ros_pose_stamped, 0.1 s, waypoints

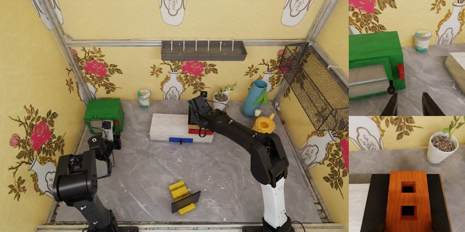R 503 -72 159, 74 -8 -66, -10 -99 1, 48. L 432 352 116, 97 -9 -24, -10 -99 -3, 31. Camera -130 61 894, 65 0 -76, 0 -100 0
right_pose: {position: {x: 0.5034, y: -0.0719, z: 0.1588}, orientation: {x: 0.911, y: -0.043, z: 0.410, w: 0.027}}
right_gripper: {position: 0.0480}
left_pose: {position: {x: 0.4321, y: 0.3519, z: 0.1160}, orientation: {x: 0.787, y: -0.050, z: 0.614, w: 0.020}}
left_gripper: {position: 0.0309}

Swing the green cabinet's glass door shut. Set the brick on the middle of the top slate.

right_pose: {position: {x: 0.5020, y: -0.0676, z: 0.1511}, orientation: {x: 0.913, y: -0.039, z: 0.406, w: 0.024}}
right_gripper: {position: 0.0383}
left_pose: {position: {x: 0.4478, y: 0.3582, z: 0.1075}, orientation: {x: 0.781, y: -0.021, z: 0.624, w: 0.013}}
left_gripper: {position: 0.0301}
